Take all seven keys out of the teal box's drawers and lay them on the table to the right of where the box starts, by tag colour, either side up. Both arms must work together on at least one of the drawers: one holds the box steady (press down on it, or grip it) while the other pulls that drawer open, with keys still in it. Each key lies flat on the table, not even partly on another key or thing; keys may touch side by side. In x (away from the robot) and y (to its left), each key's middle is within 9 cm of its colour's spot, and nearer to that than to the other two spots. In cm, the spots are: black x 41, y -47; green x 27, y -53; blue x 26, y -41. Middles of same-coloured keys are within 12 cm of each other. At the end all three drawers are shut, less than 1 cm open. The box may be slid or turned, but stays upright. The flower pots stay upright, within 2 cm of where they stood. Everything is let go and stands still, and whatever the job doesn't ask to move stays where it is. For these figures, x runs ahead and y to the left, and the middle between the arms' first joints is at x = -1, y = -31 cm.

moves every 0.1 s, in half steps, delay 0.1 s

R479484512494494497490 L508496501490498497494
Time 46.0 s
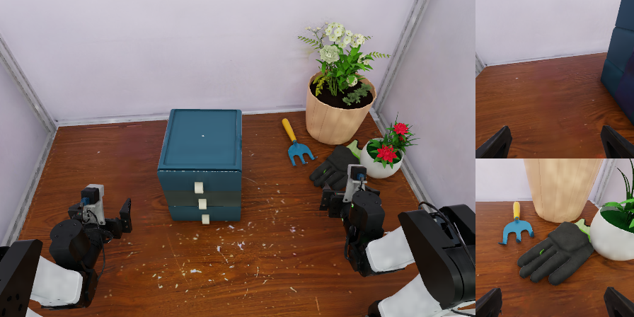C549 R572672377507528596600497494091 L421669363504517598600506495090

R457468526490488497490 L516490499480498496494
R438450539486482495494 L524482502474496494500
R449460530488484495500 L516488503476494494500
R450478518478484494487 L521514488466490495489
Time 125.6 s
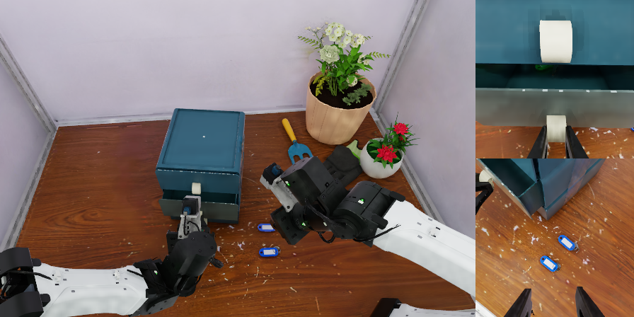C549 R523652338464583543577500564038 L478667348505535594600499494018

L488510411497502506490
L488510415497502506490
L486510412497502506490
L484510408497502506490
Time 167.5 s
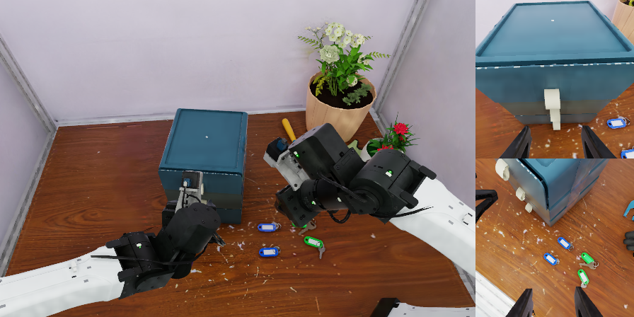C549 R524633337463583542576500565037 L479647346508544590599502490051

L500492502
L500496500
L500496500
L502496500
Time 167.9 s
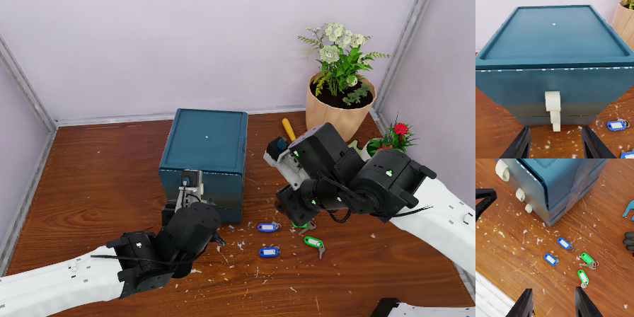C549 R524633338463583543576500565037 L479646346507543590600502491051

L502496500
hold
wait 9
L498512526
L495526552
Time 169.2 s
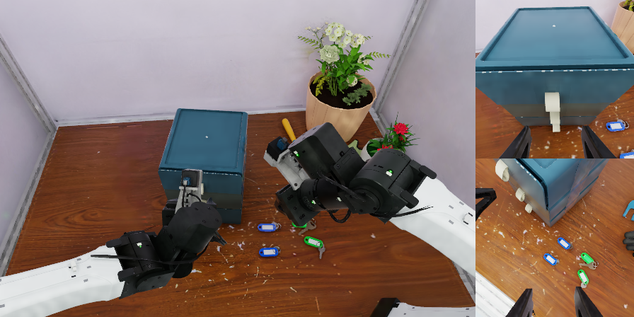C549 R524633338463583543576500565037 L480645346507542590600502492051

L498524562
L503518560
L511506535502510496460
L514496519502510496460
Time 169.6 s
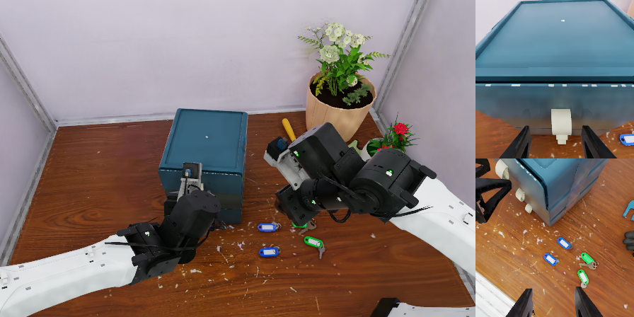C549 R524633338463583543576500565037 L478650354503544590600503495043

L513492511502510496466
L507492509502506498482
L507492509502506498482
L507492509502506498482
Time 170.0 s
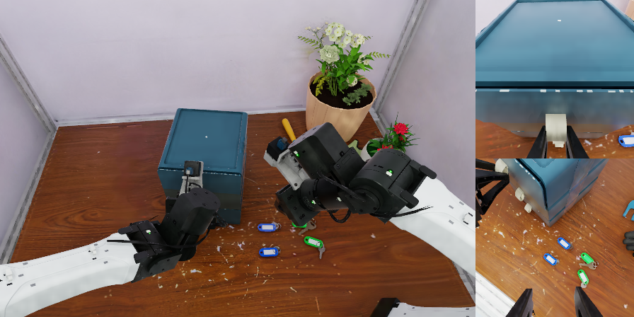C549 R524633338463583543576500565037 L479650355505544590600502494019

L504496482502506498490
L500500456502506498490
L495500427502506498490
L486502406
L488500417
L485500418
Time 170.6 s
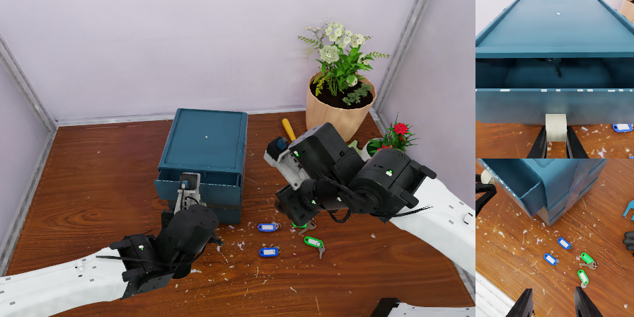C549 R524633338463583543576500565037 L478650346506543590600501492018

L486500414
L485500422
L483498418
L482498416
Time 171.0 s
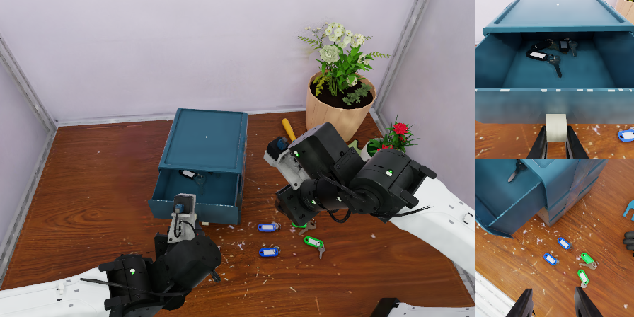C549 R524633338463583543576500565037 L477650334506543590600501492018

L481498422
L481498426
L482496432
L482496436
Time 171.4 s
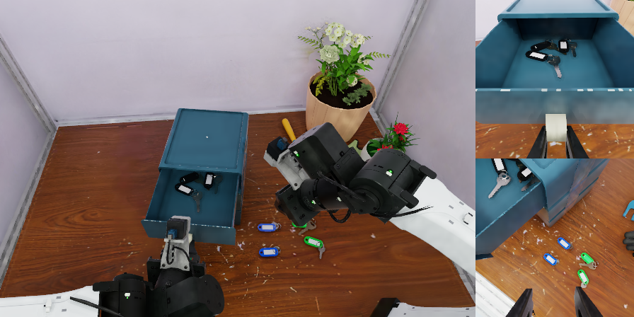C549 R524633338463583543576500565037 L476650323508542590600501491018

L483496448
L486496459
L487494465
L489494471
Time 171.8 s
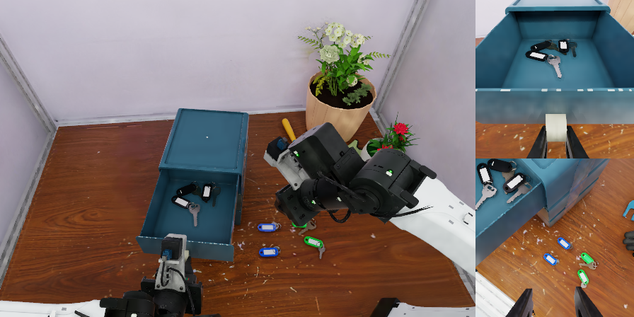C549 R524633338463583543576500565037 L475650314508542590600501491018

L490494475
L492494477
L492492481
L497492488
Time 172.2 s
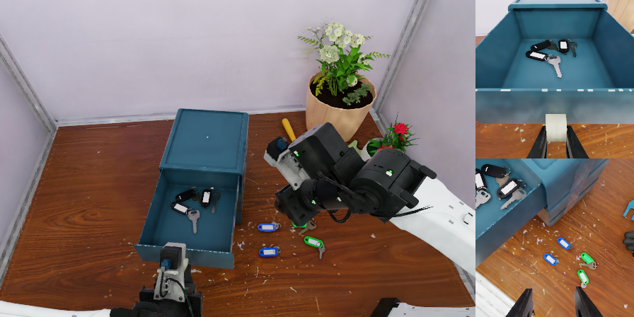C549 R524633338463583543576500565037 L475650310507542590600501492018

L503492492
L504492496
L502494496
L498494498
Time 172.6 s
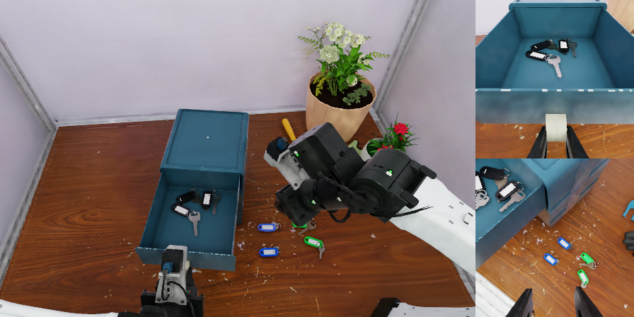C549 R524633338463583543576500565037 L476650309507543590600500493018

L498492498
L498494498
L498494498
L498492498
L498494498
L498492498
L498494498
L498492498
L498494498
L498494498
L498492498502502500540
L498492498502502500540
L496494498502502502539
L492498499502502504510
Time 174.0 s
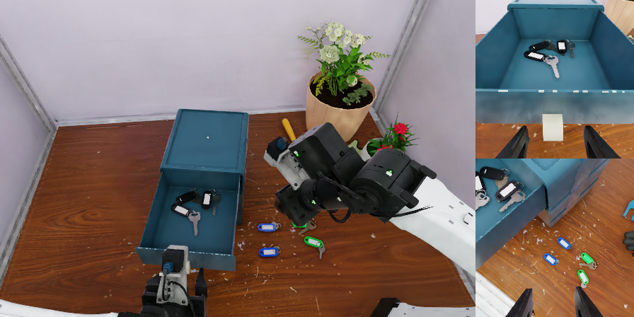C549 R524633338463583543576500565037 L477649309508542590600499492058

L490498499501500506505
L490498499501500506500
L488498499501502506500
L488500499503502508500
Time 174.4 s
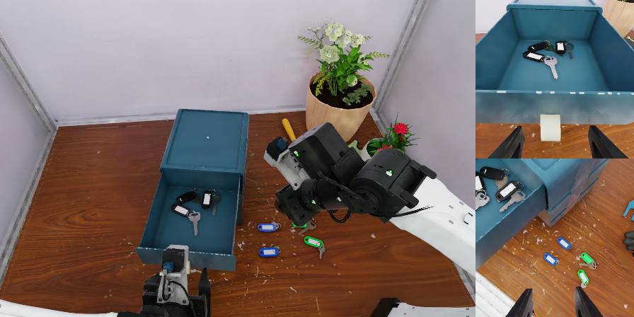C549 R524633338463583543576500565037 L478649309508542590600497492065

R471492505500494500500 L485488489493502509500
R443484509500486500500 L484476480483502509500
R419478513500480498500 L482464472475502510500
R437486506500484498500 L476478478477500512500
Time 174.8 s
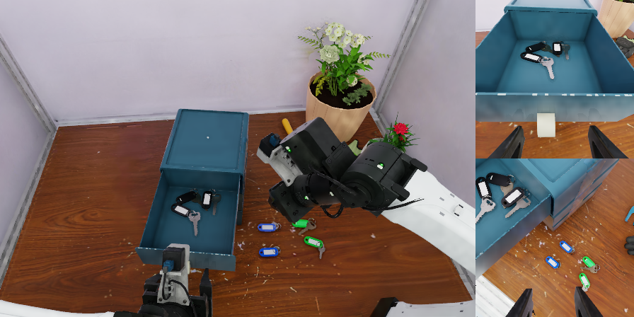C549 R521632339463583542575500566037 L479647308510544589600496491065

R438490502500484500500 L461474482481506512486
R434492498500484500500 L449468485483510511486
R414488498500482500500 L445448487484514505492
R432494498500486500500 L455456490489514505500
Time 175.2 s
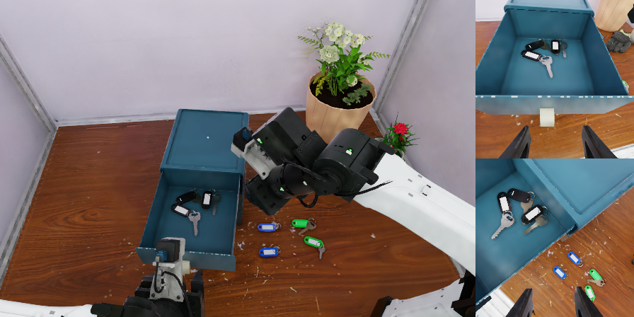C549 R508629340459583538569500573037 L478639305514554583599492489052

R436506500498488500500 L442468503491512511486
R434514500498490500500 L429480512494510518486
R413516502498488502500 L414476520493510515492
R430514502498490502500 L428480518495506514500
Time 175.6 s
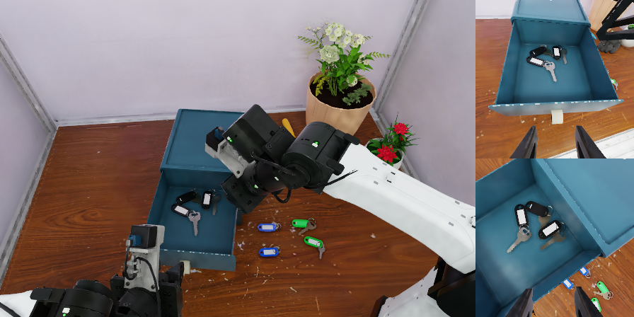C549 R497630340458584535564500577037 L471632305520556580598487484039

R431520506498492502500 L428486522495506516486
R429524508500494502500 L428494524494506520486
R415530508500492504500 L417496531492506519492
R431528506498492502500 L436498520493508515500
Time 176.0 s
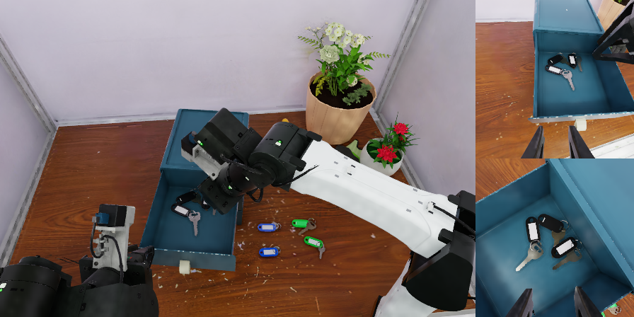C549 R486634341458585532560500580037 L460627310518558579598488486025

R441540507498492500500 L440504519493510515487
R443546505496490498500 L444514523490512517487
R436558502496486496500 L435518530488510517493
R448546497496486496500 L435530528486514517500
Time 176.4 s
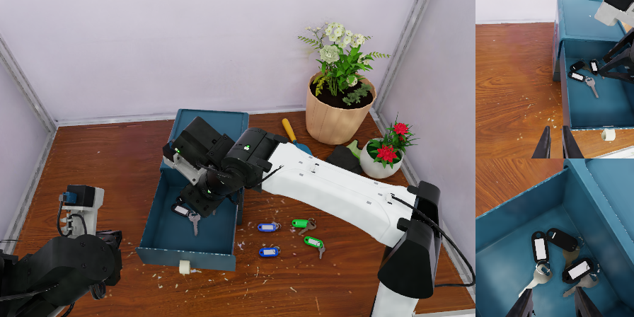C549 R478641343459587529558500581037 L446625315512561578599490492013

R468526495498490500500 L450540524484522517500
R482502494500492504500 L462550523485526515500
R486492495501494506500 L470556519487530511500
R488492495502494504500 L476558518491532505500
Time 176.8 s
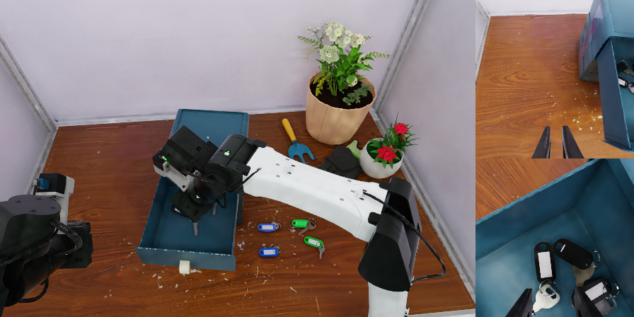C549 R474647344461588527556499583037 L430630320501568574600497502013

R489492493500494504500 L482556518494532503500
R491492493500494504500 L499540516498530500500
R491494493500496504500 L507534515504530500500
R493498493 L507532515506524499500
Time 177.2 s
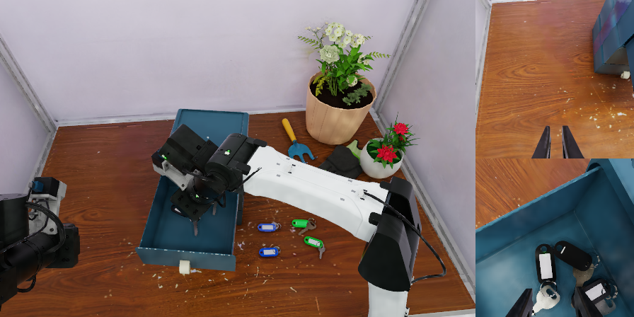C549 R474646344461588527556499583037 L423637322501572569600500499013

R493498493 L499536514504518498500
R493498493 L497528512506514499500
R493498493 L501522512506514499500
R493498493 L503520510506512499500
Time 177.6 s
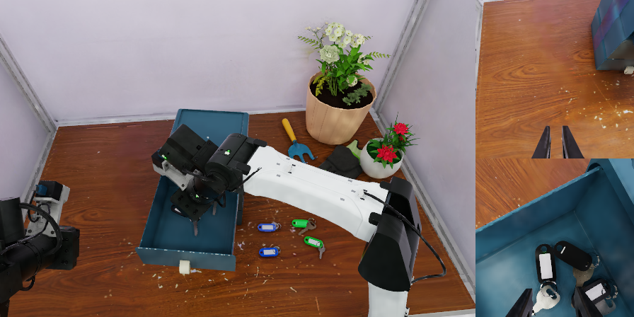C549 R474646344460588527556499583037 L421642324503572569600501495013

R493498493 L503518508506510499500
R495498493 L501518508504508496500
R496500496 L499520508504508496500
L499518508504508496500
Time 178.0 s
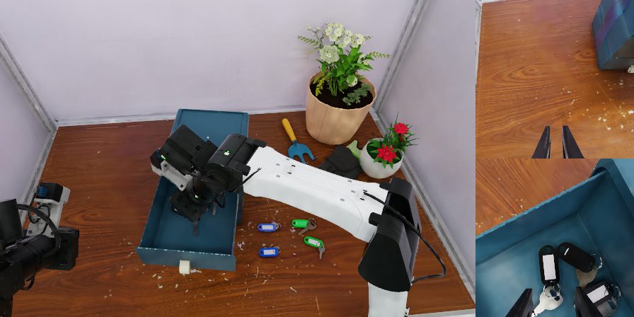C549 R473646343459587526555500584037 L420644325504572569600501493013

L503518506504508496500
L510512505504508496500
L512510503502508496500
L510508503502506496500
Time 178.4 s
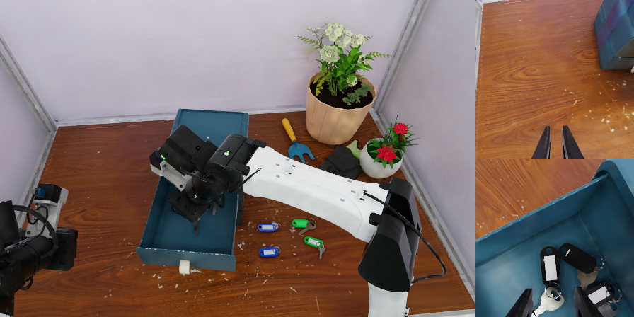C549 R473646343459587526554500584037 L418645325504571570600502493013

L510510503502506496500
L510510503502506496500
L510510503502506496500
L510510501502506496500
L510510501502506496500
L508508501502506496500
L508504501
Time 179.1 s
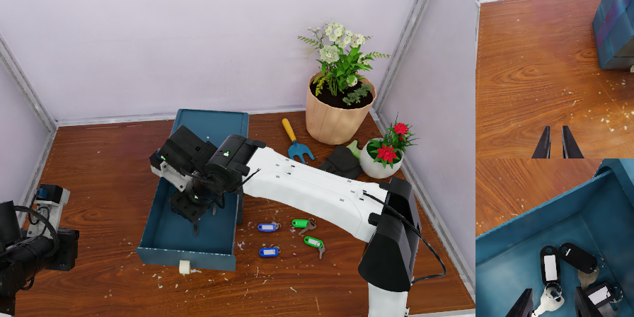C549 R473646343459587526554500584037 L419646325505571570600501492013

L506504501
L506504501
L506504501
L506504501
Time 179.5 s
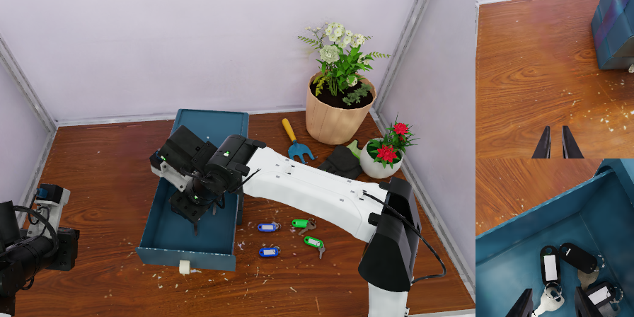C549 R473646343459587526554500584037 L419646326506571570600501491013

L506504501
L506504501
L506504501
L506504501
L504504500
L504502500
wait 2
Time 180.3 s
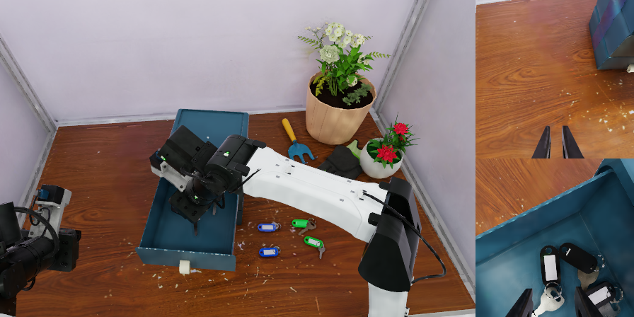C549 R473646343459587526554500584037 L419646326507571570599500490013

hold
R498518498500496500500
R494540495500492500500
R494544495500492500500
R490536499
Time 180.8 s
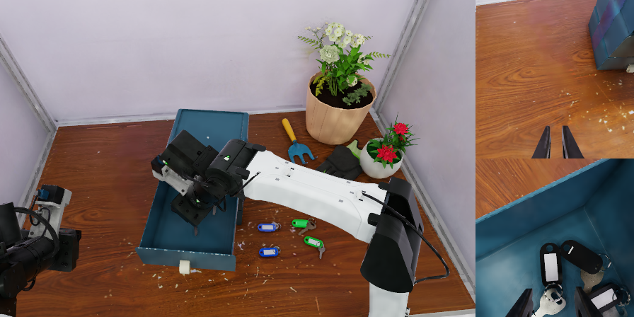C549 R474650342460588525553500585037 L420646326507570571599500490013

R492520501
R498522498
R502520496
R502520496
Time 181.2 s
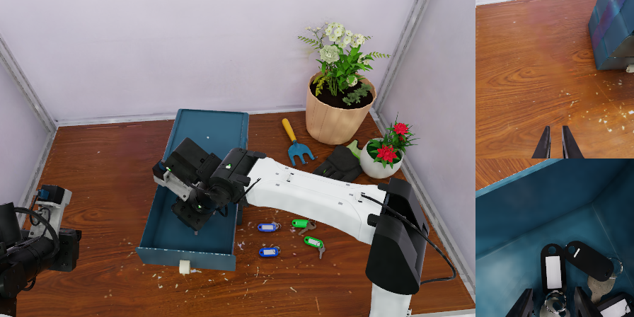C549 R473652342457586526551500586037 L420646326507570571599500490013

R502520496499500494464
R502520496499500494464
R504522496497500494479
R504520498497500494479
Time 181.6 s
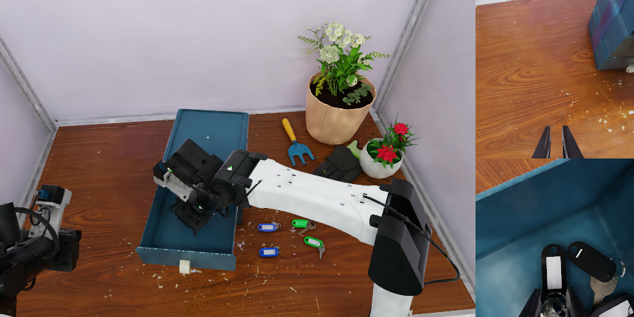C549 R473652342456586525551501586022 L420646326507570571599500490013

R504520498499500494479
R500504502499500494490
R496486504499500494490
R496466504498504500490
R493450507499508506490
R505448509501512508490
R517438512501516510490
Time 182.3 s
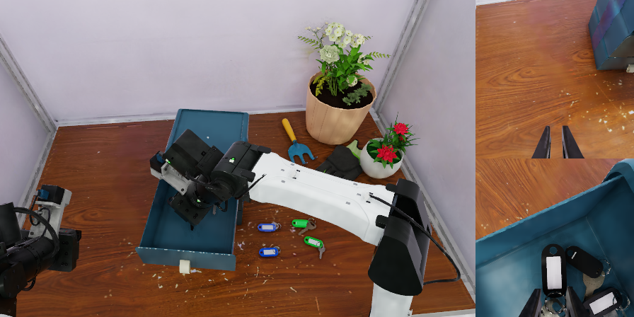C549 R472646342454585526551501586022 L420646326507570571599500490013

R534420521503520512490
R545404530507522517490
R539426530507520513490
R528458523503514506490
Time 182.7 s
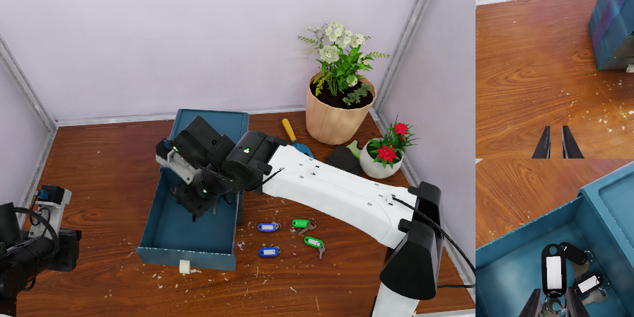C549 R475636343450581530556504583022 L420646326507570571599500490013

R511486515500510500490
R505502512498508498490
R503500512498508498490
R501500514500506498490
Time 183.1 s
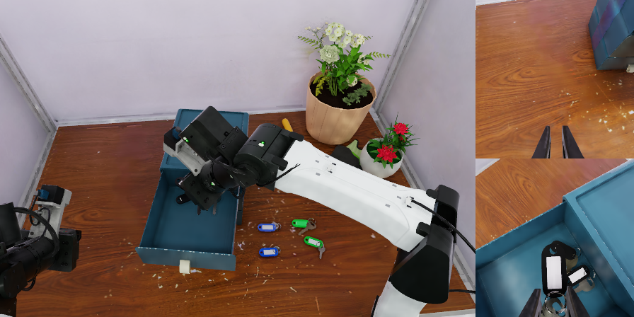C549 R478632344449580532558504582022 L420646326507570571599500490013

R501500514500506498490
R501500514500506500490
R501500514500506500490
R501500514500506500490
R501500514500506500490
R501500514500506498490
R499500512
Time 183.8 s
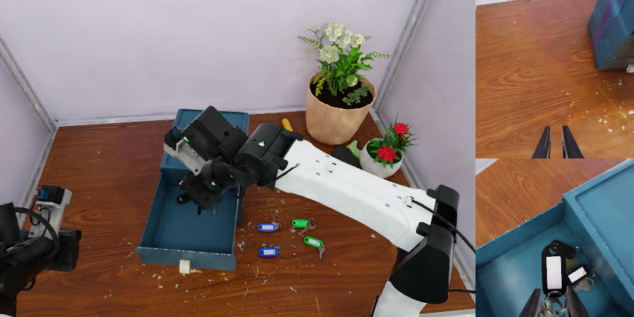C549 R478632344449580532558504581022 L420646326507570571599500490013

R499502510
R499508508
R499510508
R499510508
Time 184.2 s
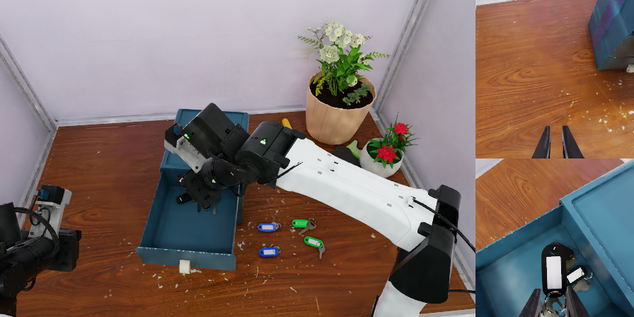C549 R478631344449579533559505581022 L420646326507570571599500490013

R528484529502512500490
R558458549504518504490
R579450561506524505490
R585446556508522505490
R581450541508518505490
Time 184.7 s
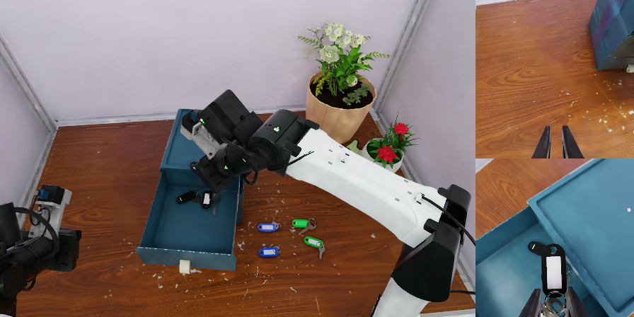C549 R484629351452579537565504576022 L420646326507570571599500490013

R552468525504510502490
R552486529502510498490
R555498533500512496490
R570498545500518496490
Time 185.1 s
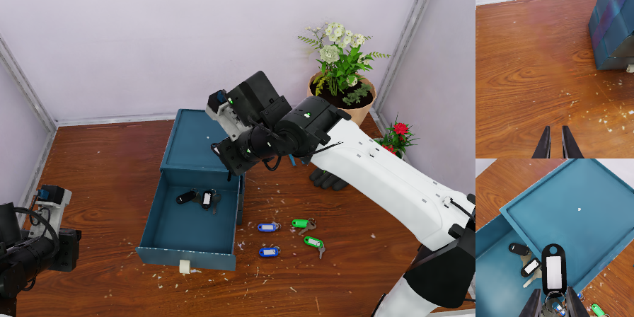C549 R496623359454577545573504568022 L420646326507570571599500490013

R553498531502512496490
R552506529500512496490
R553518535499514494490
R562524546497520494490
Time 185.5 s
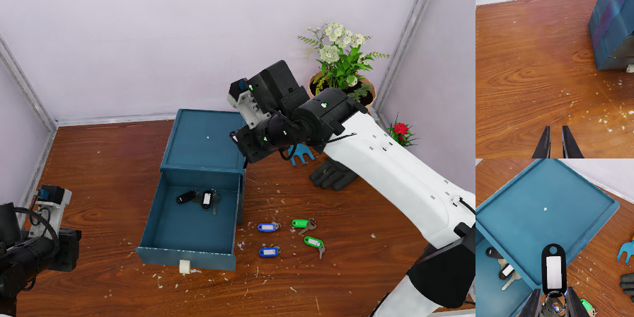C549 R504622365458576550579503562022 L420646326507570571599500490013

R567534556497522494490
R559542558497522494490
R553552561497522494490
R540562564497520494490
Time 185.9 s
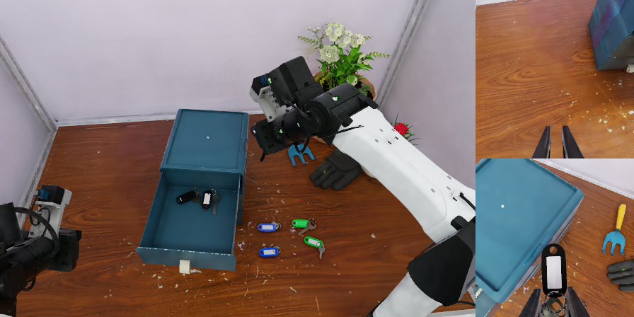C549 R516626374467578553586503550022 L420646326507570571599500490013

R534574567497520494490
R528584567495520493490
R518564550496514496490
R514562547498512496490
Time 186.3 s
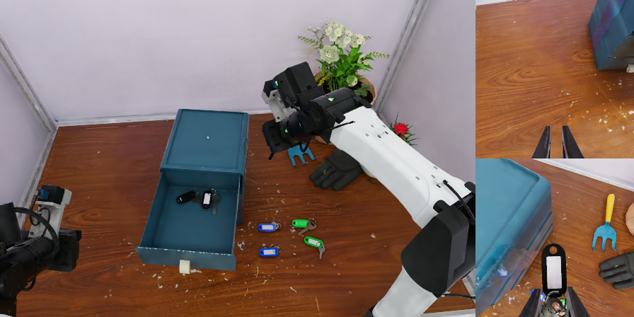C549 R523635382475581553591501542022 L420646326507570571599500490013

R512568547498512498490
R515586552496514496490
R512574541496512496490
R509576537496510496490
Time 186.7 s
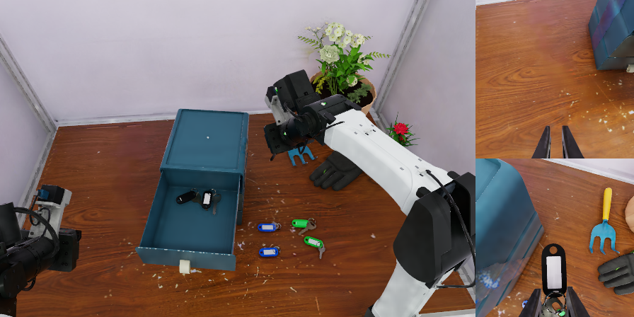C549 R525644387478582553593501537022 L420646326507570571599500490012

R507576537498510498490
R508590543496510498490
R509578535496508498490
R507582531494508497490
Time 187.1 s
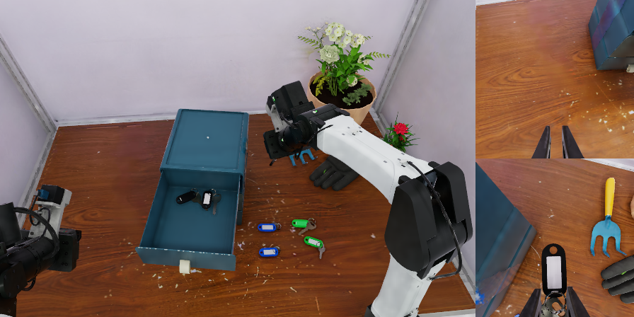C549 R526654392481583552594500534022 L420646326507570571599500490012

R506582527496508498490
R503596530496508498490
R506582523496508498490
R506584521494508497490
